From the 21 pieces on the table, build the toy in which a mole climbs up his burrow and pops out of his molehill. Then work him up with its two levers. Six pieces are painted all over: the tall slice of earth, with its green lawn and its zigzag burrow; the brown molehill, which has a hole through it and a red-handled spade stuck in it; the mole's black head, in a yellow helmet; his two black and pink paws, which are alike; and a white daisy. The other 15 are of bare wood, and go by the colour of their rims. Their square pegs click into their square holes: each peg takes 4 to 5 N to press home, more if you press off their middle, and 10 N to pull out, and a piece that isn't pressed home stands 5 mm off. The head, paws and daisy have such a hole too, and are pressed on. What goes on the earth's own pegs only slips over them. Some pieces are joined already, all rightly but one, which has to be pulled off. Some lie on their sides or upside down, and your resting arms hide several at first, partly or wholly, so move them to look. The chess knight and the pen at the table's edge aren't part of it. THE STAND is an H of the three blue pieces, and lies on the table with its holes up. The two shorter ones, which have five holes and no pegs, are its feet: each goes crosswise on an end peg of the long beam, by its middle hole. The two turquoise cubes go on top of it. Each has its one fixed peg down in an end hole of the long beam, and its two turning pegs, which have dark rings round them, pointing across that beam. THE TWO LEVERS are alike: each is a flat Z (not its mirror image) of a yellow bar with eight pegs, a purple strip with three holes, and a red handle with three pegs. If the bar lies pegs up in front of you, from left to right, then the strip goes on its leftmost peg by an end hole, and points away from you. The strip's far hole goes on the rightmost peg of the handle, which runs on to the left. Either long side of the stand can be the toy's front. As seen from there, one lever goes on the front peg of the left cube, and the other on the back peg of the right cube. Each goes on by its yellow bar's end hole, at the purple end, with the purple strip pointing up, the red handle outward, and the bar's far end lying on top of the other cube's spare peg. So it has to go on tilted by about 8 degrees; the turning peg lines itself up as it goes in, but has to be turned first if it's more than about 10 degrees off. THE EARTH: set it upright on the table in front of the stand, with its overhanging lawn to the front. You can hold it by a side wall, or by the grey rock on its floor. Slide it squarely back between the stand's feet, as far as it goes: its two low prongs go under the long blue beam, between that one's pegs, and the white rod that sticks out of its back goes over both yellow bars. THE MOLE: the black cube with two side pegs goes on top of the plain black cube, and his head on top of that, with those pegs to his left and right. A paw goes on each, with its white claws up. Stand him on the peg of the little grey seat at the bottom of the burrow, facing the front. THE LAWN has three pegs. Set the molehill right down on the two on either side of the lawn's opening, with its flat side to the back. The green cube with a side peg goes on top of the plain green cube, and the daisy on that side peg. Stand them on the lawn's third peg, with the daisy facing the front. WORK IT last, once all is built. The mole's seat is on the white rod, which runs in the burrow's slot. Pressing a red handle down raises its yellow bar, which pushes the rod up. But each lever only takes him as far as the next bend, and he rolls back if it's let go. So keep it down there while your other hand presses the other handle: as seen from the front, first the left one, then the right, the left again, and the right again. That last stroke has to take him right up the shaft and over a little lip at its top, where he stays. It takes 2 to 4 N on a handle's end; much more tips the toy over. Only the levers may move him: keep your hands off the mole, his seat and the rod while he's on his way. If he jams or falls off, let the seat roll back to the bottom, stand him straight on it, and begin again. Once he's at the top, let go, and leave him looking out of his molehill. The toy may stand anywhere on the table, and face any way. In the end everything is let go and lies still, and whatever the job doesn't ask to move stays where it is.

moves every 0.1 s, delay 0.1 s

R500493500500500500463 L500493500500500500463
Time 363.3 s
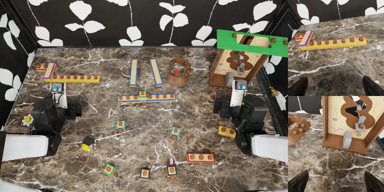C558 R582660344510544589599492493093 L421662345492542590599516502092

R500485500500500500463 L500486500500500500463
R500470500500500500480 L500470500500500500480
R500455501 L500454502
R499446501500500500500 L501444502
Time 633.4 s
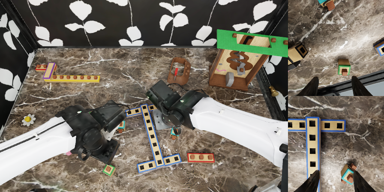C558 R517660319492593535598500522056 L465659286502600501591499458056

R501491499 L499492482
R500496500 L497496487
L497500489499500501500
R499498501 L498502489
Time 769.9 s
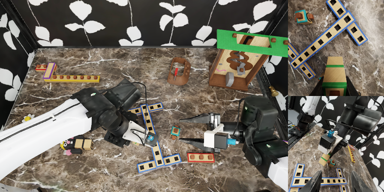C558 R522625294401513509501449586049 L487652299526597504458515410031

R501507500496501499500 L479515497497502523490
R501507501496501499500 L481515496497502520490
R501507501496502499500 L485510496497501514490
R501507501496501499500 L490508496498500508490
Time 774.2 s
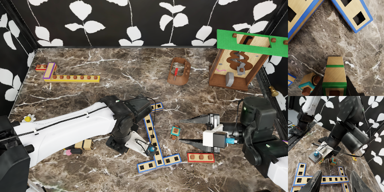C558 R523626294401514509501452588049 L480667298499600501453500412031

L503506504
L503504504
L502503504
L502503504
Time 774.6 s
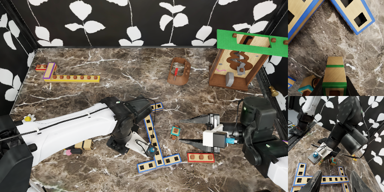C558 R523626294401514509502452588049 L481669298499600501453500412031

L502503504
L502502504
L502502504
L502502504
L502503504
L502502504
L502502504
L502502503
L502502503
L502502503
R500500500500500500508 L501501502501500499527
R500500500500500500508 L500500500501500499527
R500500500500500500505 L500500499501500499523
hold
L500489501
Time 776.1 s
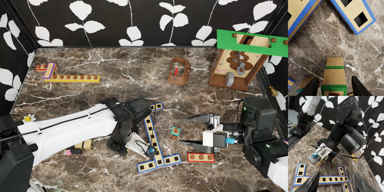C558 R523626294401514509502452588056 L481669297499600501453500412056

L500480502
L497466504501498499500
L494452506502496498500
L494456505502496498500
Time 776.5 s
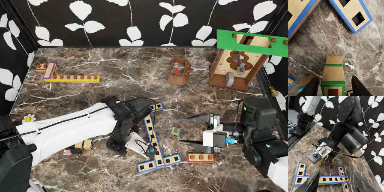C558 R523626294401514509502452588057 L481667298499600500453500412056

R497502500499501500500 L480464510501491499500
R494504500498503500500 L467475514499487501500
R493504501498504499500 L461479517499484501500
R488504503497506499500 L461477520501483500500
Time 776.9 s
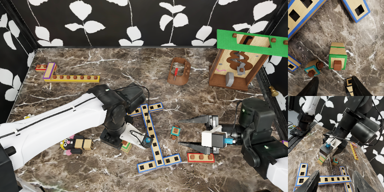C558 R522629294402515509502456590057 L475659302500600500461500408056

R485504505497509499500 L463476521502484499500
R483506505496510499500 L465476521502484499500
R482507507494513499500 L464477521502484499500
R480506510494515500500 L463478521502484499500
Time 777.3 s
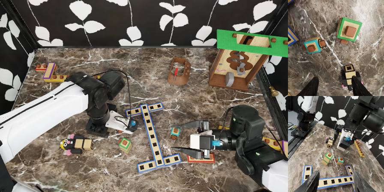C558 R517633292402519511504463593057 L463656309499600500478500402056

R480506511494516500500 L464478519502484499500
R479507514493518500500 L463477520502484499500
R478507516492519500500 L463477520502484499500
R480506515493518500500 L467480518502486500500
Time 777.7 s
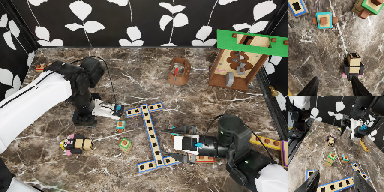C558 R509639290405524518511474596057 L452652316500600501496501400056

R477508516492520500500 L473484513501489500500
R474509516491522500500 L479488509500491501500
R469512515489523501500 L486491505499494501500
R470508517490524502500 L492493503499497501500
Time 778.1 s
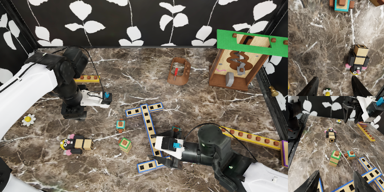C558 R501648289409534525521487597057 L444649321500600502508502400056

R477493521495521505500 L496494501
R478484523498519507500 L496494500
R478482522499517508500 L497493501
R477487517499514506500 L497493501
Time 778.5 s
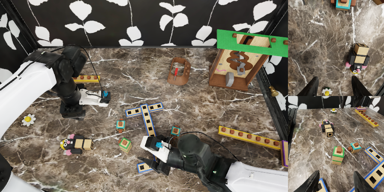C558 R495655290416542534536497593057 L443649321500600501509501400056

R480489514499512506500 L497493501
R483487515501510507500 L497494501
R485486515503507507500 L497494501
R486485514504505507500 L497494501
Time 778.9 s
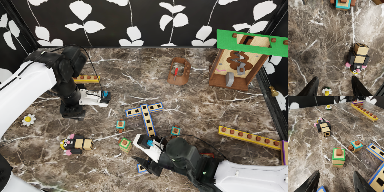C558 R491658291420546538544501590057 L443649321500600501509501400056

R485484513505504507500 L497494501
R485483512505503508500 L497493501
R485483511506502508500 L497494502
R486483511506502508500 L497496501
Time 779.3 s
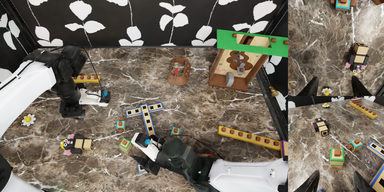C558 R490661292421546540546502589057 L443648321500600501509501400056

R487481510506502508500 L497498500
R488479510506502507500 L497498500
R488478509506502507500 L497498500
R489478509506501507500 L497498500
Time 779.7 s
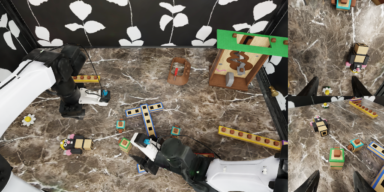C558 R489662293421546540546502589057 L443647321500600501509501400056

R489479508505501507500 L497498501
R490480508505501506500 L497498501
R490480508505501506500 L498498501
R490480508505501506500 L498498501
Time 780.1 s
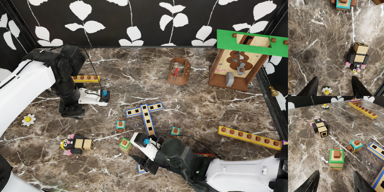C558 R489661293420545541546502589057 L443647321500600501509501400056

R490480508505501506500 L498498501
R490481508505501506500 L498498501
R490481508505501506500 L498498501
R492483507505501505500 L498498501
R494487505504501504500 L498499501
R494488505504501504500
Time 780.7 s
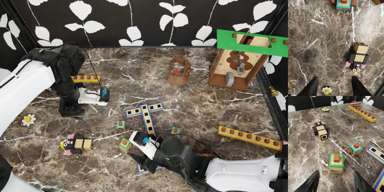C558 R488659294420543541546502589057 L442647321500600501510501400056

R494488505504501504500
R494488505504501504500
R495488505504501504500
R495489505503501503500
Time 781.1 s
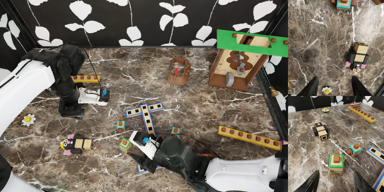C558 R488659294419542541546502589057 L442647321500600501510501400056

R495489505503501503500
R495490505503501503500
R495490505503501503500
R495490505503501503500
R495489505503501503500
R495490505503501503500
R496490504503501503500
R496492504503501503500
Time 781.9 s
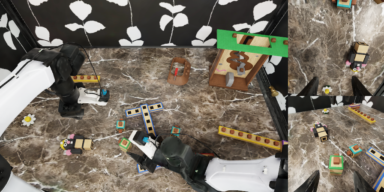C558 R487658294419542541546502589057 L442647321499600501510501400056

R497492504503501502500
R497492503503501502500
R497493503502501502500
R497493503502501502500
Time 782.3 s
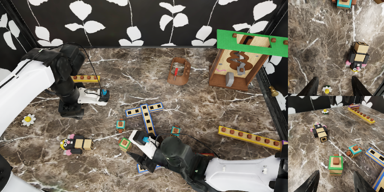C558 R487658294419541542547502588057 L442647321499600501510501400056

R497493503502501502500
R497493503502501502500
R497493503502501502500
R496493502502501502500
R496493502502501502500
R497493502502500502500
R497494502
R497494502
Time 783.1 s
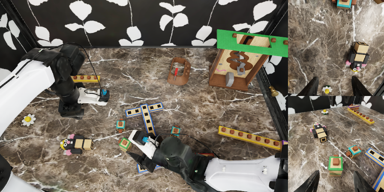C558 R487658294419541542547501588057 L442647321499600501510501400056

R497494502
R497494502
R494499504
R490504506
R486512507
R485514507
R487508506502500503500
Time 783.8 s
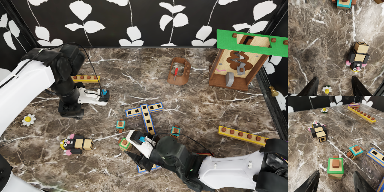C558 R484662296420542542547501588057 L442647321499600501510501400056

R488504506503500503500
R489501505503500504500
R490502505503500503500
R492502503502500502500
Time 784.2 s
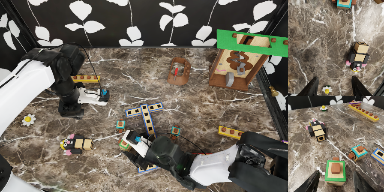C558 R481666297419541542547501588057 L442647321499600501510501400056

R493502503
R493502503
R494504503
R496503502
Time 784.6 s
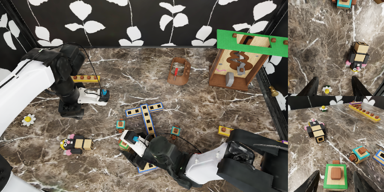C558 R479667298419540543547501588057 L442647321499600501510501400056

R497501501
R497501501
R497501501
R498501501
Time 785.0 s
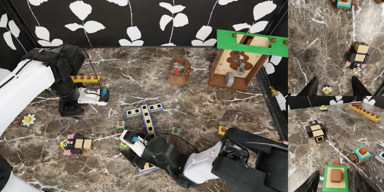C558 R479668299419540543547501588057 L442647321499600501510501400056

hold
hold
hold
hold
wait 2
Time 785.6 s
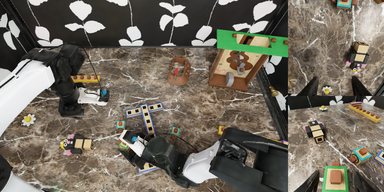C558 R478668299419539543547501588057 L442647321499600501510501400056

hold
hold
R500500500500500500460 L492501501500499500489
R500500500500500500460 L485502501500499500489
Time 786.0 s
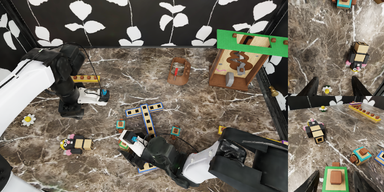C558 R478668299419539543547501588048 L442647321499600501510501401054

R500500500500500500461 L471503502500498500494
R500500500500500500471 L463505502
R500500499500500500471 L471505501
R500500500500500500471 L470507500500502500500
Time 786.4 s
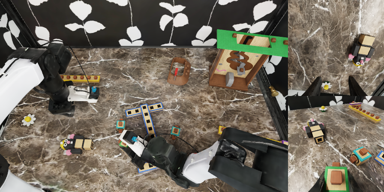C558 R478668299419539543547501588030 L432647323499600501515501401046

L469507501
L466508501501502500500
R500496500 L462509502
R500493500 L462510502500502500500
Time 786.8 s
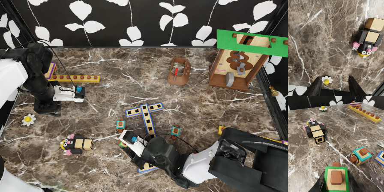C558 R478668299419539543547501588030 L421648323499600501517501402046

R500490500 L465510503
R500482500 L463512504499502500500
R501474500 L462512506
R500470500 L464509508501502500500
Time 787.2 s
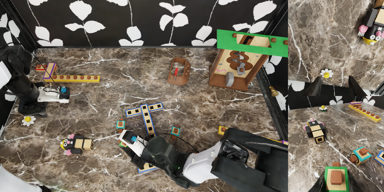C558 R478667299419540543547501588031 L408650323499600500519500402046

R500474500 L462507509
R501482499 L461506509502502500500
R503489498 L463507508
R503492498 L465508508
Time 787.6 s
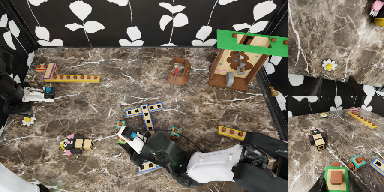C558 R478660299418538543547501588031 L394652324498600500522501402046

R502492499 L470508507500503500500
R501492500 L474507507
R500492500 L478507506500502500500
R500490500 L484510504
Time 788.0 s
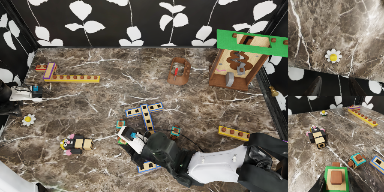C558 R478661299419540543547501588031 L384653326498600501522501402046

R500490500 L489512503
R500490500 L493514503
R500490500 L494514504
R500490500 L494514503
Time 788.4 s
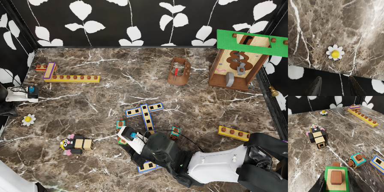C558 R478661299419540543547501588031 L380655326498600501521501402046

R500490500 L496515502
R500490500 L498517501
R500490500 L500516500
R499491500 L502515498
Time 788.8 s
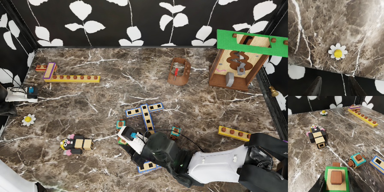C558 R479660299419540543547501588031 L379657328497600502521503402046

R499494500 L502513498
L502511498
L502511498
L502510498
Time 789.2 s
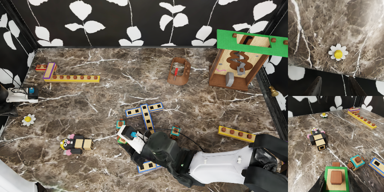C558 R478658299419539543547501588031 L379657328497600502521503402046

L502511497
L502511497
L502511497
L502510497
L502511497
L502509498
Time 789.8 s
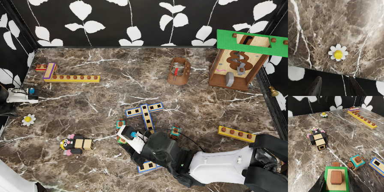C558 R478658299419539543547501588031 L379658328497600502521503402046

L502507499
L502507498
L502507498
L502507498
L502506498
L502506499
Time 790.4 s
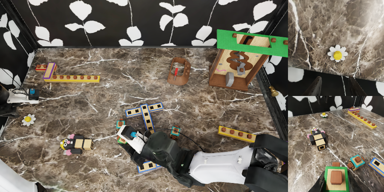C558 R478658299419539543547501588031 L379659327498600502521502402046

L502506499
L502506499
L502506499
L502506499
L501505499
L501504499
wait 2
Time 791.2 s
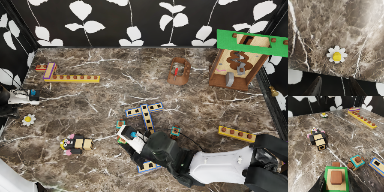C558 R478658299419539543547501588031 L379660327498600501520501402046

hold
L502507499
L503514499
L503521499
L502522502
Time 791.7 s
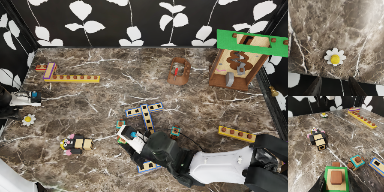C558 R478658299419539543547501588031 L379663326499600499520500402046

L501518504
L500515506
L500512506
L500512505
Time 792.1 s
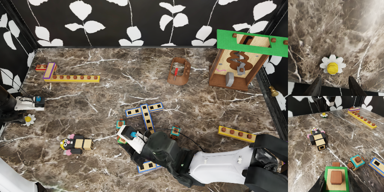C558 R478658299419539543547501588031 L380669325499600499520499402046

L501510504
L501509504
L501508504
L501509503
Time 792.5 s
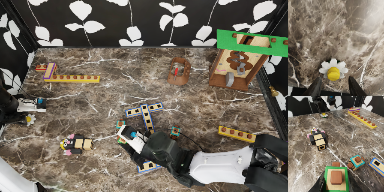C558 R478658299419539543547501588031 L380672326498600500520500402046

L501506503
L501505503
L501504503
L502503502
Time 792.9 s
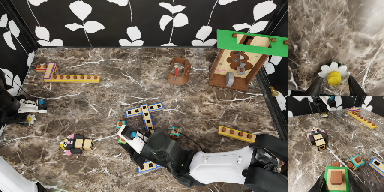C558 R478658299419539543547501588031 L379674326498600500520501402046

L502502502
L502501502
L502501502
L502500502
L502500502
L502500501
L502500501
L502500501
L502500501
L502500501
L502500501
L502500501
R503494500500498500490 L502500501500500500460
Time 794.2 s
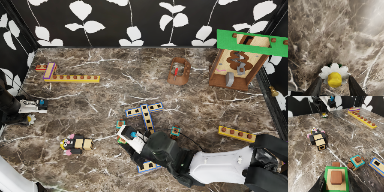C558 R478658299419539543547501588031 L379675326498600501520501402046

R506488500500495500490 L501500501500500500460
R511477499500490500490 L501500501500500500474
R516471497499485500490 L501500501500500500481
R520469494498480498490 L501500501500500500481
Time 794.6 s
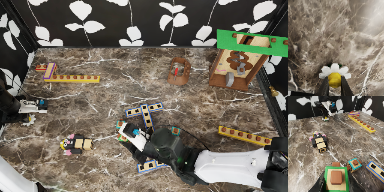C558 R480652300416537541544500590031 L379675326498600501520501402020

R520470489497476497490 L501500501500500500481
R514485486497479496490
R515491483496477495490 L501491500
R518494482494476494490 L501483500
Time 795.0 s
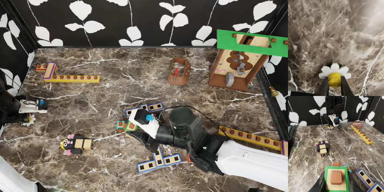C558 R486638301410533529530498595031 L379675326498600501520501402020

R521487483494474495490 L507469498501500497490
R523480484496473497490 L513455496502500495490
R518486480495474498490 L526453492504500490490
R516497478494477497490 L537455488506499486490
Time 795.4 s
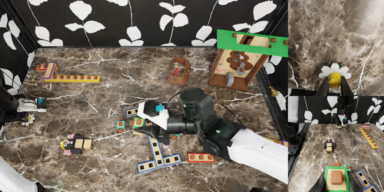C558 R492630302407536512512497599031 L381671325501600499520499402020

R513503478493481497490 L544463485506499484490
R511505481493484497490 L549471483505498481490
R509504485494487498490 L553475481504498480490
R508504488494489499490 L551476483505498480490
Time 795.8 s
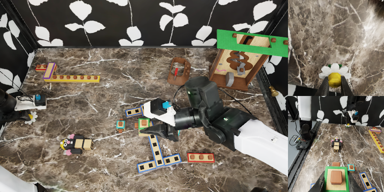C558 R495627298407537498497498600031 L391661322513599505521502402020

R507507490494491499490 L551474483506498480490
R505508492493493499490 L551473484506498479490
R504508493493494499490 L550473484506498479490
R503507495493495499490 L551473484506498479490
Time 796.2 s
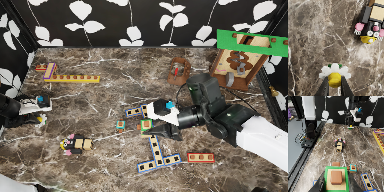C558 R497626297408537493491498600031 L404656317530595509522503403020

R502507496494496499490 L552473483506498479490
R502507496494497499490 L551473484506498479490
R501508496494497499490 L551472484506497479490
R501508496494497499490 L551472484505497478490
